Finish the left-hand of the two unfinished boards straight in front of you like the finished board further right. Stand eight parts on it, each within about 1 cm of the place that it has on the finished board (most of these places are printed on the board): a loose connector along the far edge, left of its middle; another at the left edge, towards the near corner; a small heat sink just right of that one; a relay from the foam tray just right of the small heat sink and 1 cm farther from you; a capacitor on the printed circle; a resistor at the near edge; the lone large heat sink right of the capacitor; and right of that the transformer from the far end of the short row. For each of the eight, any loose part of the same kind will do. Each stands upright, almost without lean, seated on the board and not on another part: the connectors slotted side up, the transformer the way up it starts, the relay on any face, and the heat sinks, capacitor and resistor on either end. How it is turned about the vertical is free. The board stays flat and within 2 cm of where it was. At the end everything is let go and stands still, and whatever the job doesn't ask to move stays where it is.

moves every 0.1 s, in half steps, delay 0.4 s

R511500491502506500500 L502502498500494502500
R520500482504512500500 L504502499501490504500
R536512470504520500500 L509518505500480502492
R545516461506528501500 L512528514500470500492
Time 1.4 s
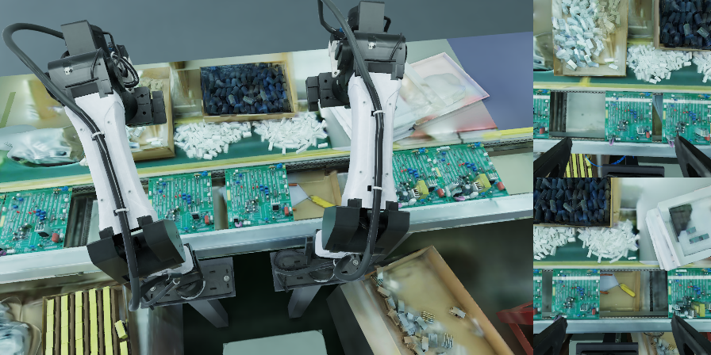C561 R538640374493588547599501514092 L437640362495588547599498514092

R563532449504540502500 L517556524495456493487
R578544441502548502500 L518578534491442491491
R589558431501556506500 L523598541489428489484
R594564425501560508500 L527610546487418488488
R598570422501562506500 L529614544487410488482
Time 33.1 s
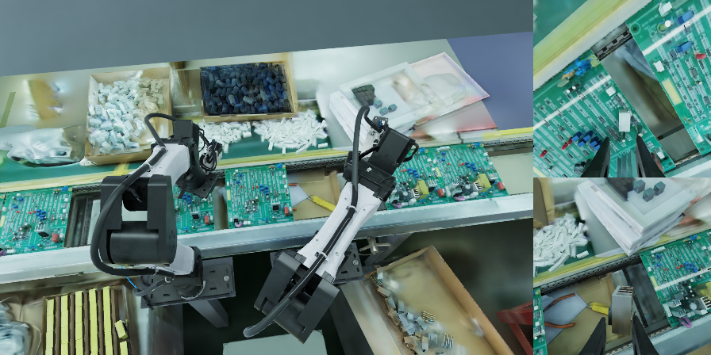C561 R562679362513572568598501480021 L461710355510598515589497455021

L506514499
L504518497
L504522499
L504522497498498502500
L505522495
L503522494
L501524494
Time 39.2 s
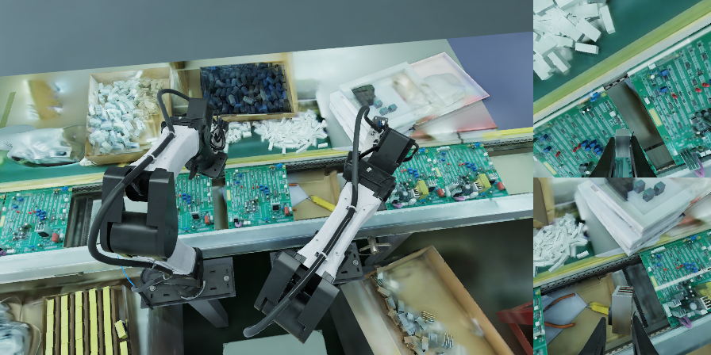C561 R562679362513572568598501480021 L469700367508597521594499465012

L528498566503432504490
L519512555505448505490
L517524555507462505490
L504546529500476502490
L493562507494486501490
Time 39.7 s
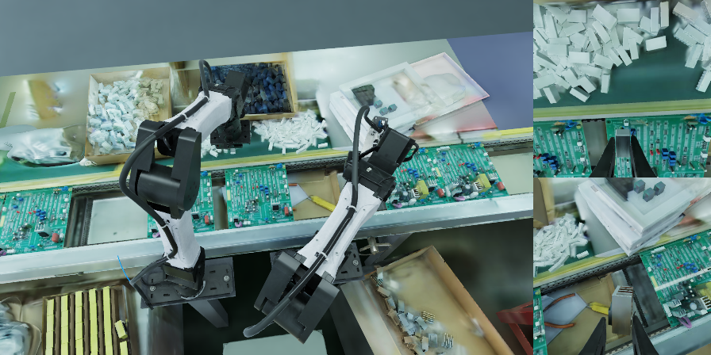C561 R562679362513572568598501480021 L481699386499598521599498513012

L488554497492492501490
L489550489490496503490
L491536493492496503490
L491528495494496503490
L490524497496496503490
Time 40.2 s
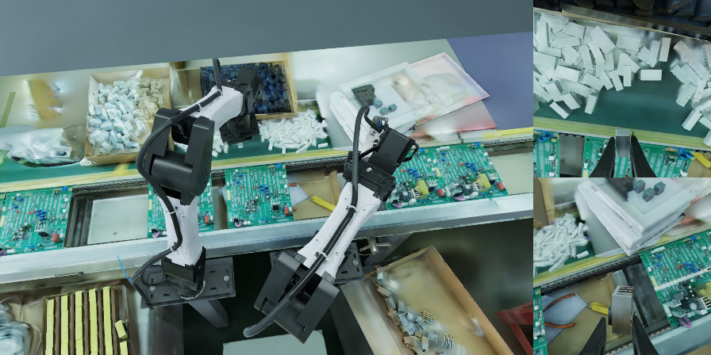C561 R562679362513572568598501480021 L484704391497597523597496526012

L489524495496496503490
L489522495494494503490
L489520495494496503490
L490518497494496503490
L490520497494494503490
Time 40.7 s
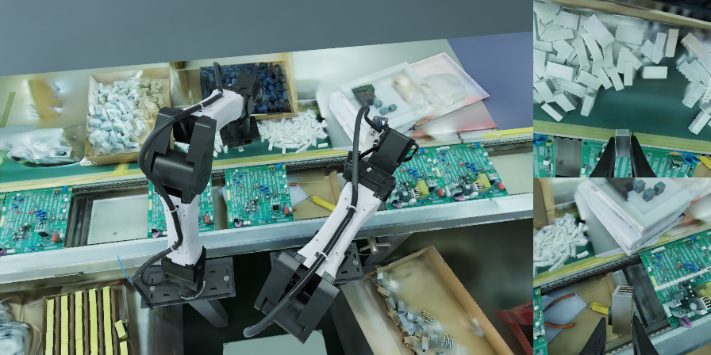C561 R562679362513572568598501480021 L484706391498597522597496526012

L490520497496494503490
L488518497496494503490
L488520497494496503490
L490520497494496503490
L490518497496496503490
L490518497496496503490
L488520497494496503490
L490520497494496503490
L490518497496496503490
L490518497496496503490
L488518497496496503490
L490518497494496503490
L490520497494496503490
L490518497496496503490
L490518497496496503490
L488518497496496503490
L490518497494496503490
L499512496496498503490
L506504497498502502490
L500504498498500502490
L492506501498496502490
L492506501
L494506499
L494506499
L494506499
L494506499
L494504499
L496506500
L496504500
L496504500
L496504500
L498506500
L496506500
L498504500
L498504500
L498504500
L498504500
L498504502
L498504502
L498504502
L498504500
L498504502
L498504502
L498504502
L498504502
L498504502
L498504502
L498504502
L498504502
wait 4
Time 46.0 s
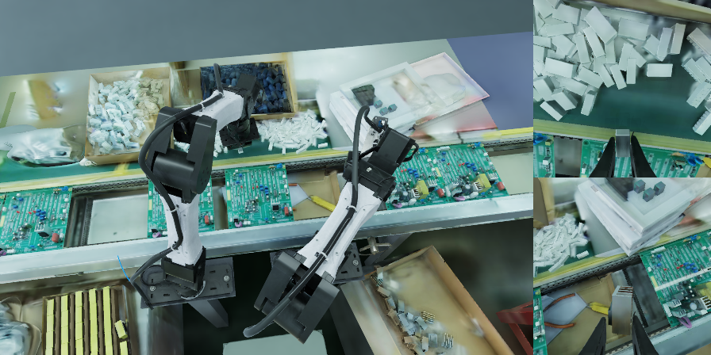C561 R562679362513572568598501480021 L484707390498598521596497526012

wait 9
L496504503
L494508503501498504490
L492512503501496506490
L492516501501496506490
L492520499
L492522497
L491526491496498503490
L492526485493498505490
